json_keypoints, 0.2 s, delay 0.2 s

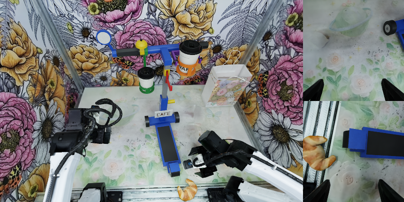R 116 -133 130, 11 42 -90, 96 20 21, 77. L 234 296 236, 57 -8 -82, -14 -99 0, 94. Camera -109 72 860, 64 -2 -77, -3 -100 0
{"right": {"points": [103.0, -182.9, 238.8, 69.6, -142.9, 120.3, 162.5, -123.1, 140.5]}, "left": {"points": [166.1, 305.4, 334.6, 226.1, 239.9, 235.9, 241.9, 352.4, 236.3]}}

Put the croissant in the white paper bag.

{"right": {"points": [77.1, -174.9, 211.1, 25.9, -154.1, 95.2, 108.4, -114.9, 102.0]}, "left": {"points": [166.2, 305.4, 334.4, 226.1, 239.6, 235.7, 242.2, 352.7, 236.2]}}
